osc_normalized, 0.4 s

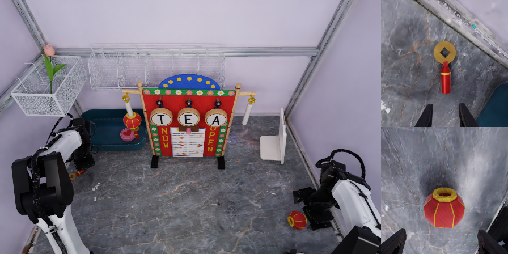R 170 -404 86, 0 1 -100, -99 -14 0, 80. L 403 450 61, 7 36 -93, 83 50 25, 31. Camera -57 18 817, 66 -4 -75, -3 -100 2

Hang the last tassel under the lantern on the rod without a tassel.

[0.033, -0.036, -0.194, -0.050, -0.074, -0.029, -0.82, 0.032, 0.087, -0.141, -0.082, -0.008, 0.014, 0.31]
